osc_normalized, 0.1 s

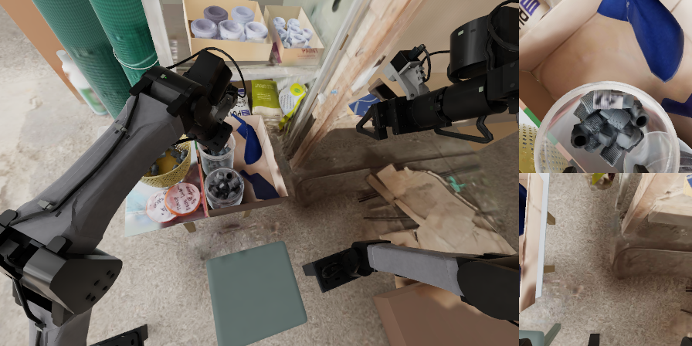R 272 -369 308, 47 -1 -88, 0 -100 1, 92. L 400 -30 172, 32 -27 -91, -71 -70 -4, 36. Camera 79 27 623, 38 -27 -88, -31 -94 16

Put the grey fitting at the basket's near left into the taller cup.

[0.000, 0.000, 0.000, 0.000, 0.000, 0.000, -1.00, -0.033, 0.034, 0.036, -0.003, -0.005, 0.001, 0.25]
